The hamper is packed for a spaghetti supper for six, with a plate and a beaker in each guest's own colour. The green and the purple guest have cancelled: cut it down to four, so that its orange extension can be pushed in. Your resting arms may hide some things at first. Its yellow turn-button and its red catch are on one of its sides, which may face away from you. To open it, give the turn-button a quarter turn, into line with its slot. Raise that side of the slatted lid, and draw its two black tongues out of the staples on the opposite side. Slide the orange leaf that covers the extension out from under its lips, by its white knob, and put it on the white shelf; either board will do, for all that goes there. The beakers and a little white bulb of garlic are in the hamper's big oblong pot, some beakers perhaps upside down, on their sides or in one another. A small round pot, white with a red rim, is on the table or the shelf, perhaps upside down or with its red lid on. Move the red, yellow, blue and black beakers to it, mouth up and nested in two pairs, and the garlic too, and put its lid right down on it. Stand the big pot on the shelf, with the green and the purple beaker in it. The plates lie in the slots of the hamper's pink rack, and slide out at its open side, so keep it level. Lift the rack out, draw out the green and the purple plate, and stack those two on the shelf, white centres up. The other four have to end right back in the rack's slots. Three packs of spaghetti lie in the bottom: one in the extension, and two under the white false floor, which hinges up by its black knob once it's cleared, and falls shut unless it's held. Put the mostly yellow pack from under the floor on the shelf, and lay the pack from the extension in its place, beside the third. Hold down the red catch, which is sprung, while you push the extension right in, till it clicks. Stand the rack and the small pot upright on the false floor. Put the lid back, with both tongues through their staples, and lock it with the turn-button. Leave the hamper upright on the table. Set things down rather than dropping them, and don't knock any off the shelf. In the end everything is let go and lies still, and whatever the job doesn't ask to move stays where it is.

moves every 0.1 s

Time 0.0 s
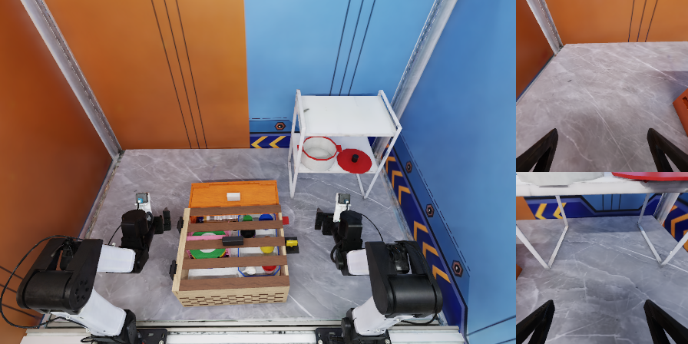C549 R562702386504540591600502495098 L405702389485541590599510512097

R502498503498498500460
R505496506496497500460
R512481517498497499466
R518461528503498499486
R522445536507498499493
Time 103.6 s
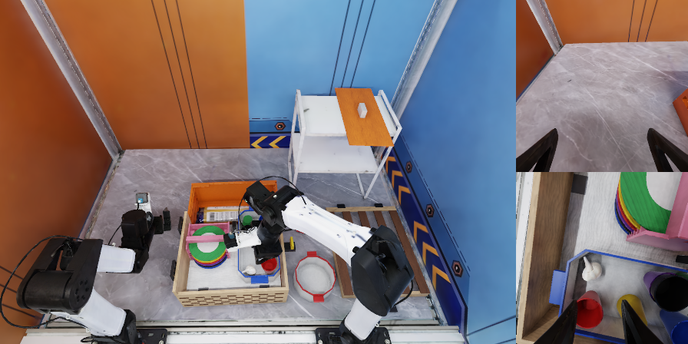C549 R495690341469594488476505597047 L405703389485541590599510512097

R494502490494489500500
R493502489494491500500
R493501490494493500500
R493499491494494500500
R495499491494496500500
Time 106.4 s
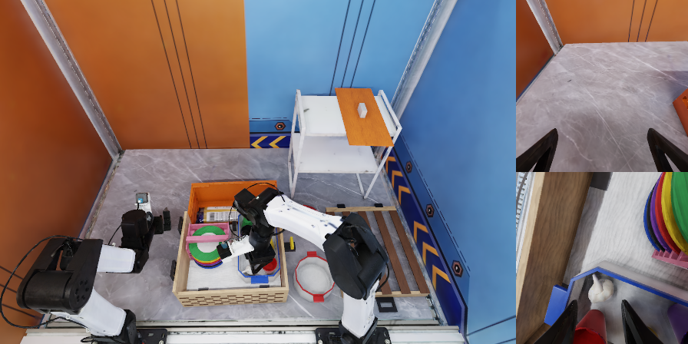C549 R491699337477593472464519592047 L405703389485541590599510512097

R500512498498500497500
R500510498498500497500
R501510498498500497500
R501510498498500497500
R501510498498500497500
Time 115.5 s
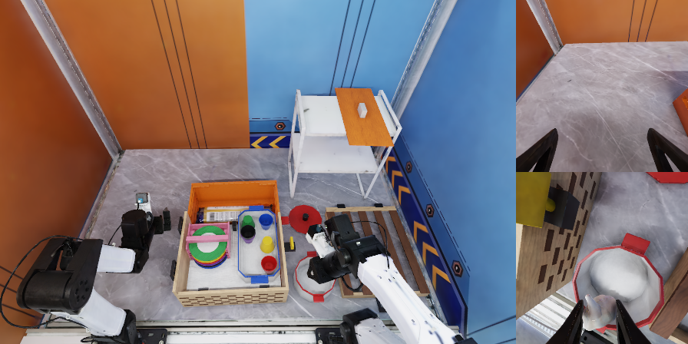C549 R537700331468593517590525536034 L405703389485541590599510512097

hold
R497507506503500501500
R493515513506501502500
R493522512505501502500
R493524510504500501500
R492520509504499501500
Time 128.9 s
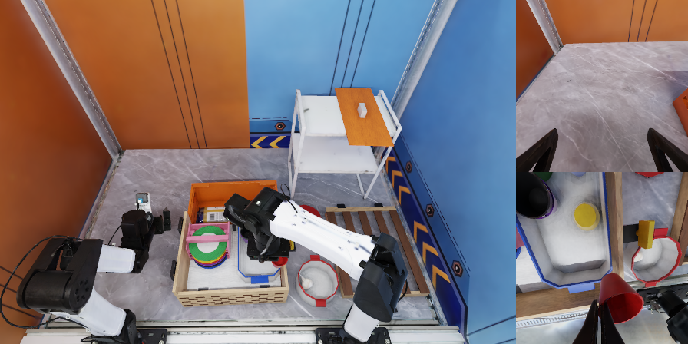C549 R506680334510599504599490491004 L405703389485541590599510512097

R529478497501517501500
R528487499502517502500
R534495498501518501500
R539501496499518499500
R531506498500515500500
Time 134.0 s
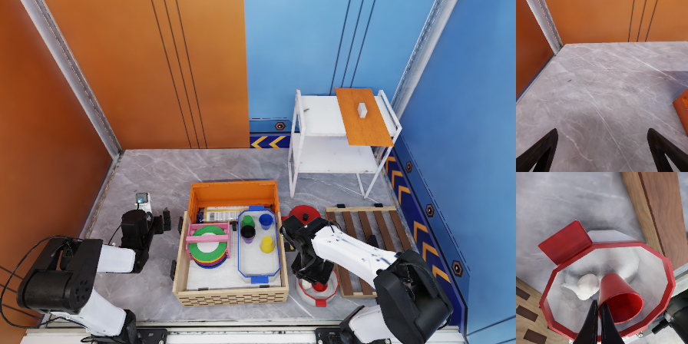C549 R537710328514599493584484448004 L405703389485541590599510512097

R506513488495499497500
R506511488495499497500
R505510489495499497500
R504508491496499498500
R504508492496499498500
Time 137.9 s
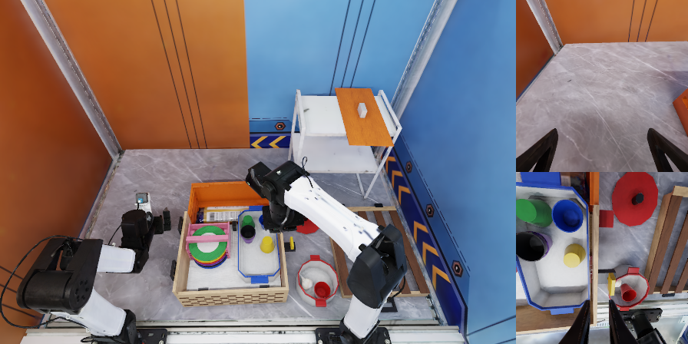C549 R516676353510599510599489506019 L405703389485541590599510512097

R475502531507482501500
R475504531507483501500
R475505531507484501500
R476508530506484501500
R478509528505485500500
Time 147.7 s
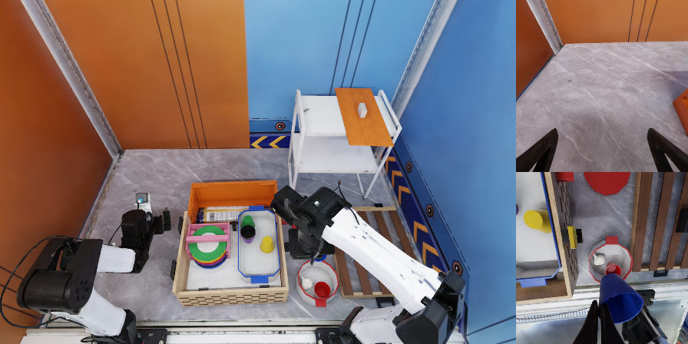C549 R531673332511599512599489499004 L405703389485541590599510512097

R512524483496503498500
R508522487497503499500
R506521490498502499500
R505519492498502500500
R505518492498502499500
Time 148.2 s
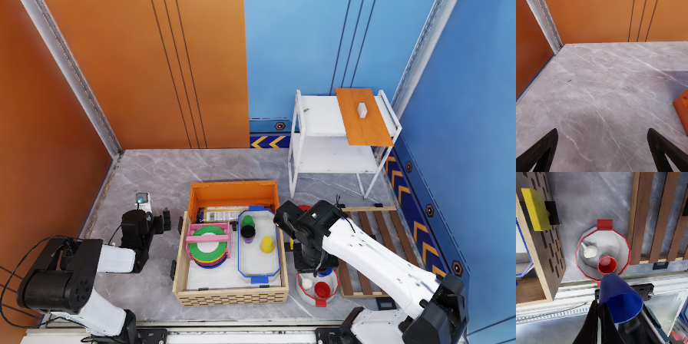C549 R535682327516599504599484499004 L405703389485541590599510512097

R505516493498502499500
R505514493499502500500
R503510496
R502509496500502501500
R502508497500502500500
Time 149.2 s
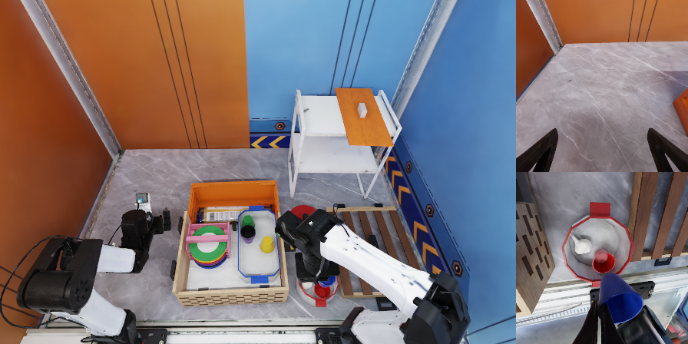C549 R537688323520598499598480500004 L405703389485541590599510512097

R503506497500501500500
R503506497
R502504498
R501503499
R501503499
R501503499
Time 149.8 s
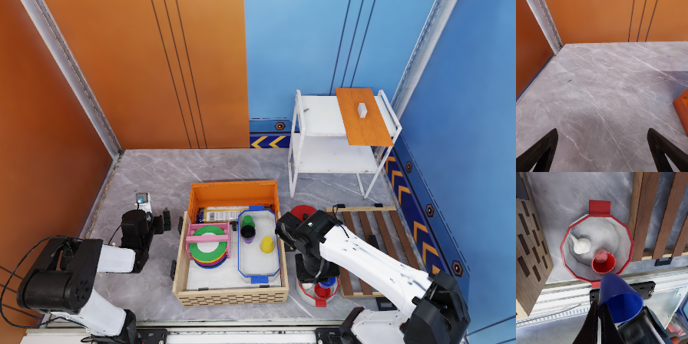C549 R538689323520598498598480500004 L405703389485541590599510512097

R502502498
R501501499
hold
hold
hold
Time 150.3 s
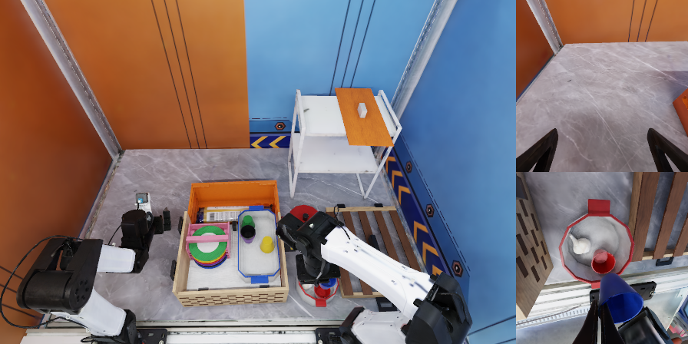C549 R538690322520598498598480499004 L405703389485541590599510512097

hold
R497511504502500502500
R492521509504500504500
R493527508504500503500
R494527508503500503500
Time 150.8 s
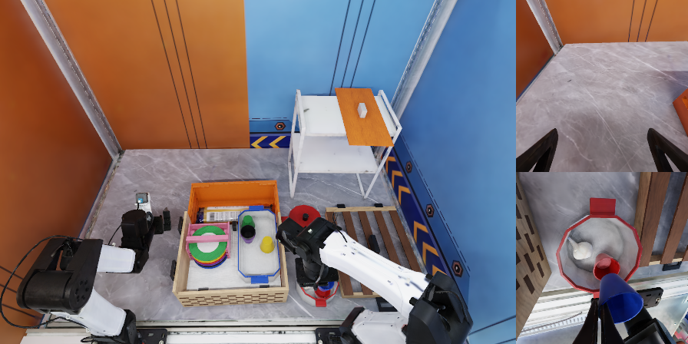C549 R538696323519598500598481499004 L405703389485541590599510512097

R495524506502500502500
R496523505
R497521504
R498520504
R498517503
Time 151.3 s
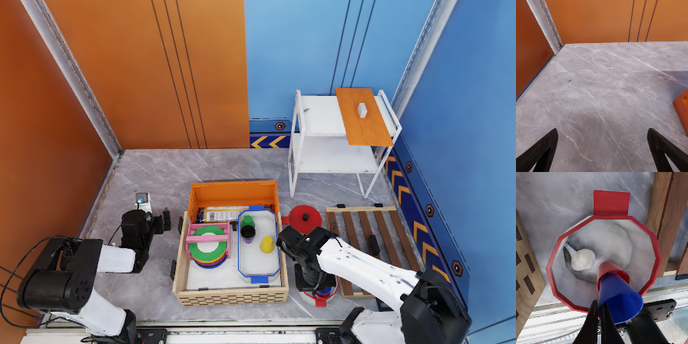C549 R538705323518598501598482499004 L405703389485541590599510512097

R498515504500500500500
R498510503
R498509503
R499509502
R499508501
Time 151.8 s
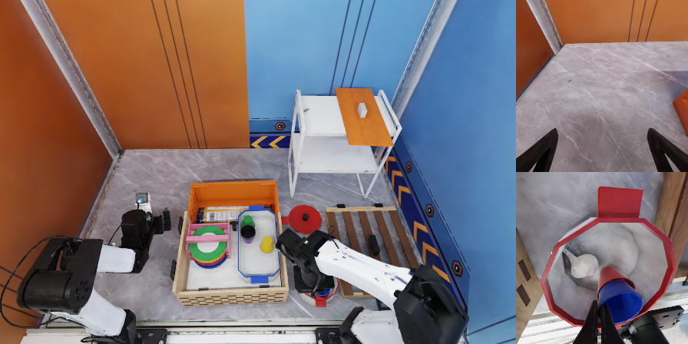C549 R538708323517598501598483499004 L405703389485541590599510512097

R501507499499500498500
R503505498498500498500
R505506496497500497500
R505504497497500497500
R504503498497500497500
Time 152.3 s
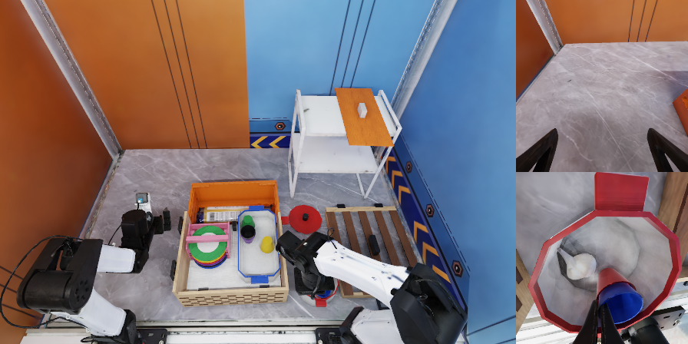C549 R538710322519598499598481499004 L405703389485541590599510512097

R503502499
R502502499
R502501499
R502501499
R502501499
R503501499
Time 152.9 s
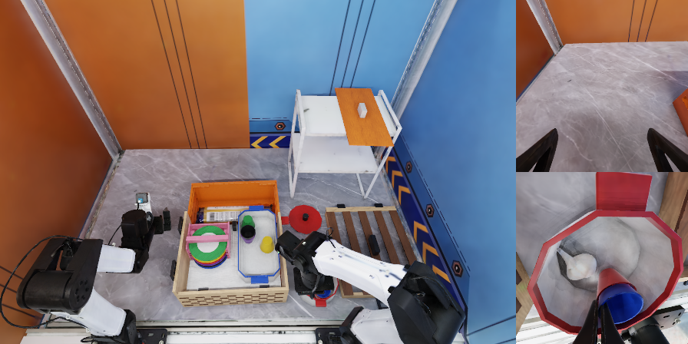C549 R538710322519598499598481499004 L405703389485541590599510512097

R503501499
R503501499
R502501499
R502501499
R502501499
R503501499
R503501499
R502501498500500499514
R502501499500500499511
R503501499500500499506
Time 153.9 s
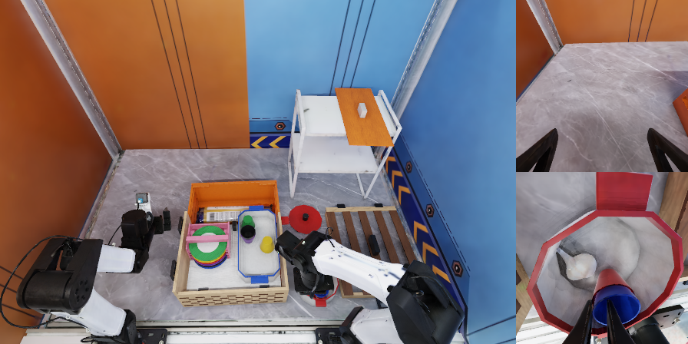C549 R538710322520598498598480499015 L405703389485541590599510512097

R503501499
R502501499
R502501499
R508489493497500497500
R513476488495500495500
R511463489495500495500
R504453496
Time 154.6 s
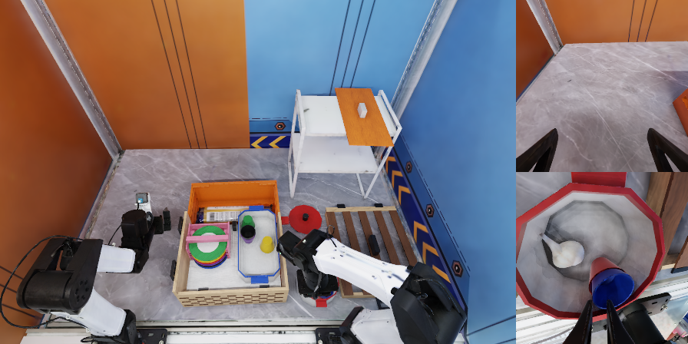C549 R541705319524597493597476500015 L405703389485541590599510512097

R488450506502506506505
R478452509504512512505
R469456515506515517500
R463459520507516519500
R462462522507516519500
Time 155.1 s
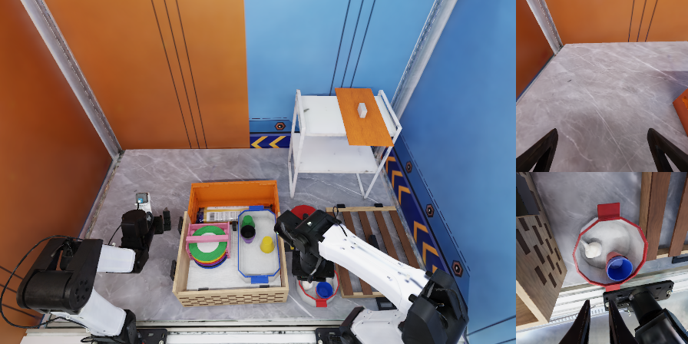C549 R533690325511599498598489487019 L405703389485541590599510512097

R462464523506516518500
R462470526506515518500
R460474529507513518500
R459477532509512518500
R457481537510511518500
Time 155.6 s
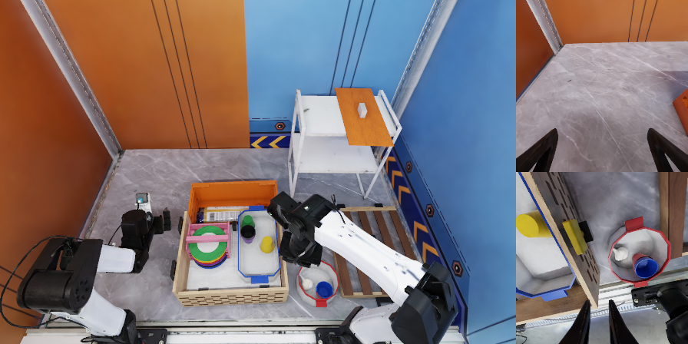C549 R523683332498600502596502472019 L405703389485541590599510512097

R455484541510511517500
R460486537509509515500
R460488537509508515500
R460488538510508515500
R459488538509507515500
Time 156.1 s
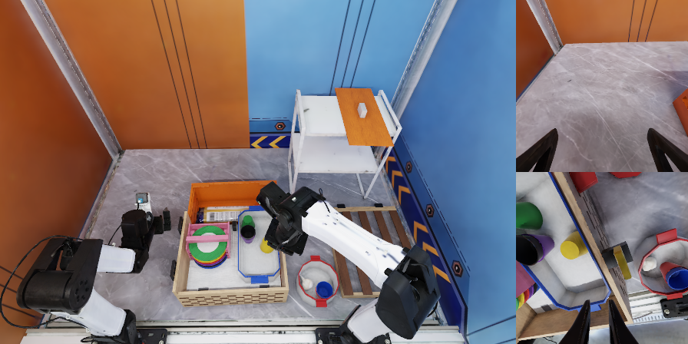C549 R512684343490599509591513461019 L405703389485541590599510512097

R459488538509507515500
R461487535508506514500
R463486532508506514500
R465485530508505513500
R467485527508504512500
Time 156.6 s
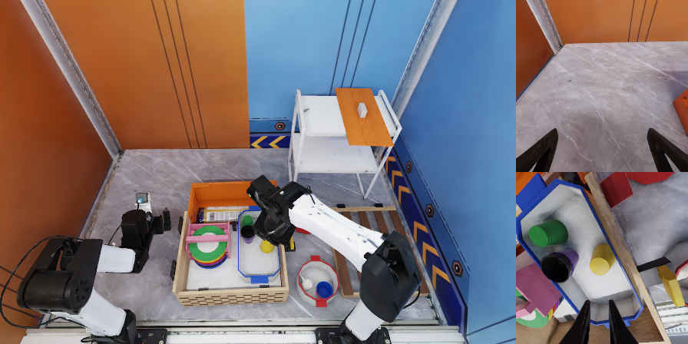C549 R504687352484598512587520454019 L405703389485541590599510512097

R473484523507502511500
R475484521507502511500
R475484519507501510500
R477483518506501510500
R477483518506501510500
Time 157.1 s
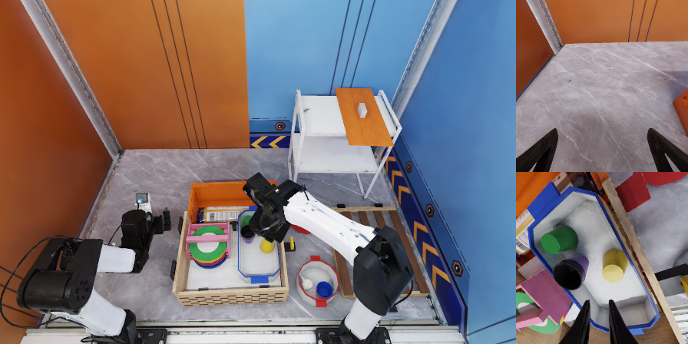C549 R501687355482597514585522452019 L405703389485541590599510512097

R477484517506501510500
R479483516506500509500
R478484516506500509500
R478483516506500509500
R478483516506501509500
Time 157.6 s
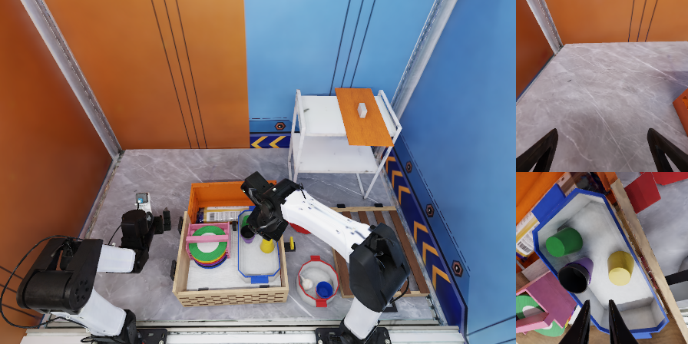C549 R499688357482597514584523451019 L405703389485541590599510512097

R478483516506500509500
R479483515506500509500
R480483513506499509500
R481482512506499508500
R482482512506499508500
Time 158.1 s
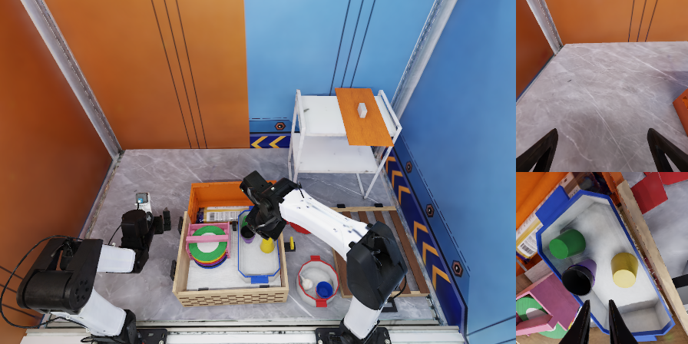C549 R498688358481597515583524450019 L405703389485541590599510512097

R482482511506499508500
R483483511506499508500
R485485509505499507500
R489490506503499505500
R494494503502500503500
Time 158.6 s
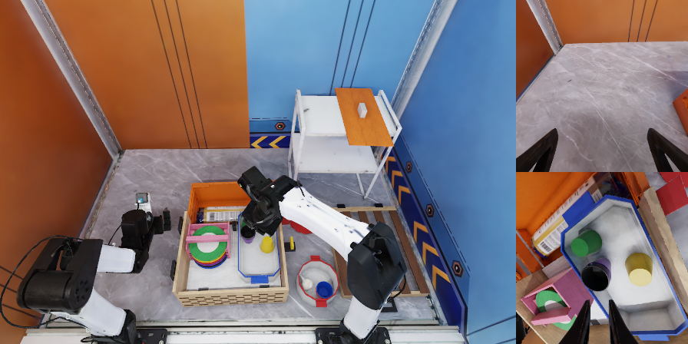C549 R494685361475595519582531452019 L405703389485541590599510512097

R498498501
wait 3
R502500498
R501500498
R502500499
R502500499
R502500499
R502500499
R502500499
R500508498498499498500
R498515497497498497500
R498521497495498496500
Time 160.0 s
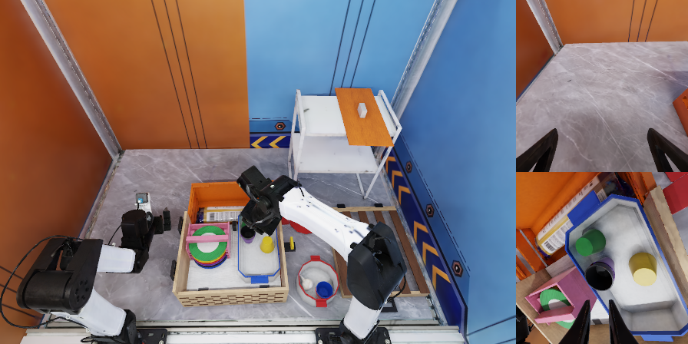C549 R493684361474595520581532452019 L405703389485541590599510512097

R498526497494498495500
R499528498494499494500
R500527498494499494500
R500520498496499496500
R500518499496499496500
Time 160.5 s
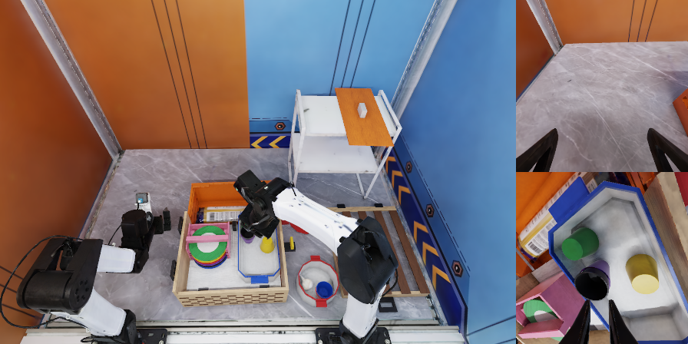C549 R493690360478596515583526451019 L405703389485541590599510512097

R500518499496499497500
R500517499496499497500
R500517499496499496500
R500518499496499496500
R500519499496499496500
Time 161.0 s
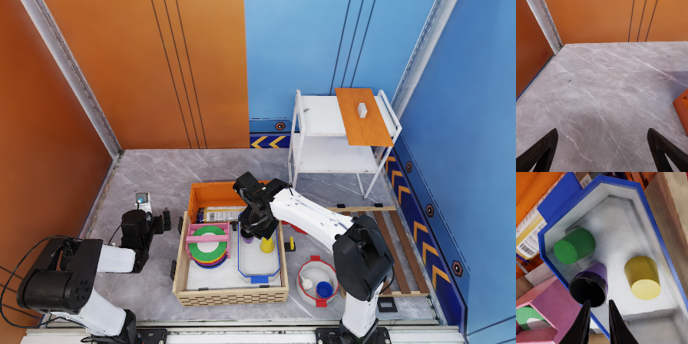C549 R493693360480597513584524451019 L405703389485541590599510512097

R500518499496499496500
R500515499497499497500
R500512499497499498500
R500510499498499498500
R500510499498499498500
R500510499498499498500
R500510498497499498500
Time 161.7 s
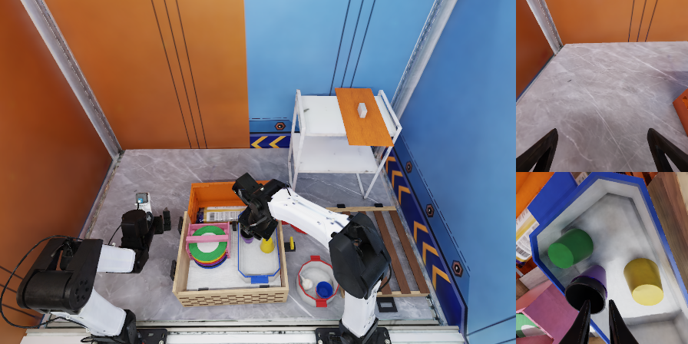C549 R493695360481598511584522450019 L405703389485541590599510512097

R500509498498499498500
R501507498
R500503499
hold
hold
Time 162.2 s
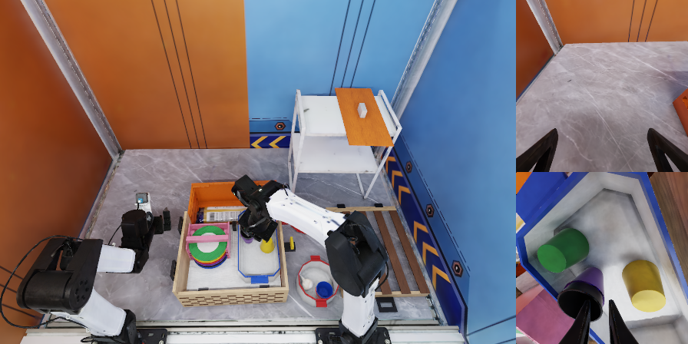C549 R493697360483598510584520450019 L405703389485541590599510512097

hold
R500500500500500500495
R500500500500500500495
R500500500500500500494
R500500500500500500495
R500500500500500500495
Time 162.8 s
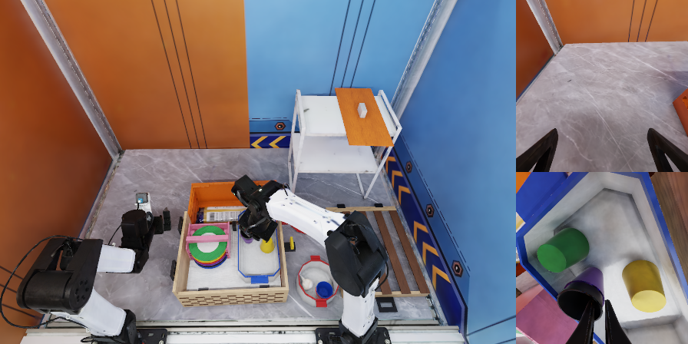C549 R493697360483598510585520451010 L405703389485541590599510512097

R500500500500500500495
R500499500500500500495
R500499500500500500495
hold
hold
hold
R500500500500500500507
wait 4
R500489500502500502500
R501478500505500504500
R501467500507500506500
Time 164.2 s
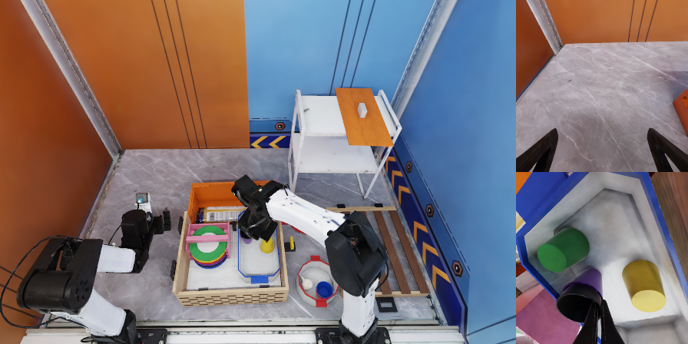C549 R493697360482598510585521451004 L405703389485541590599510512097

R501456499510500509500
R501452499510500510500
R502455498510500509500
R502470499506500506500
R502482499504500503500
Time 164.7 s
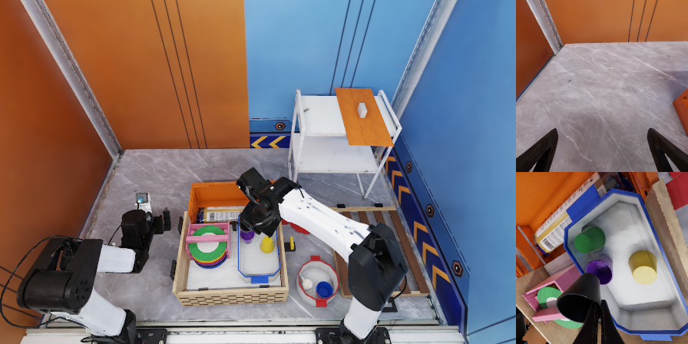C549 R493684360474595519582532453004 L405703389485541590599510512097

R501488499502500502500
R501489500502500502500
R500489500503500502500
R500489501503501503500
R500489501503501503500
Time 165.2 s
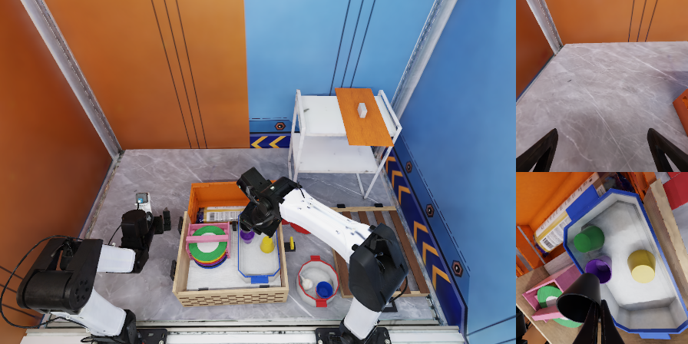C549 R493684359474594520582533454004 L405703389485541590599510512097

R500490501502500502500
R500494501
R499499501
R499499502
hold
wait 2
